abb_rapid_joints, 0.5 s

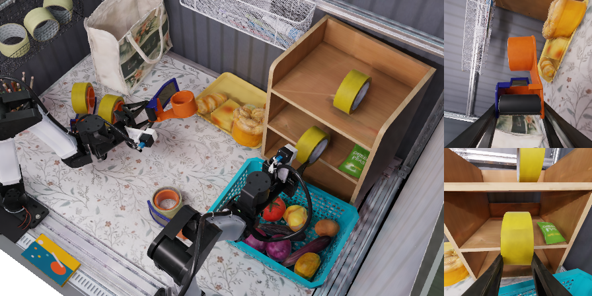R joints -7 88 36 53 3 -1, 448 -364 219, 98 -17 1, -17 -98 -1, 42. L joints -35 103 30 73 -20 75, 397 102 157, 97 -24 2, -5 -25 -97, 61. Camera -249 -593 1248, 49 33 -81, 55 -83 -1
T_ROB_R: MoveAbsJ [-6.6,87.9,35.6,53.2,3.2,-0.5], vmax, fine, tool0;
T_ROB_R: g_MoveTo 41.8;
T_ROB_L: MoveAbsJ [-35.0,103.0,30.3,73.0,-20.4,75.1], vmax, fine, tool0;
T_ROB_L: g_MoveTo 60.6;

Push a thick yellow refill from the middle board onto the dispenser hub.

T_ROB_R: MoveAbsJ [3.0,69.0,36.1,28.3,8.7,12.6], vmax, fine, tool0;
T_ROB_R: g_MoveTo 0.0;
T_ROB_L: g_MoveTo 19.3;
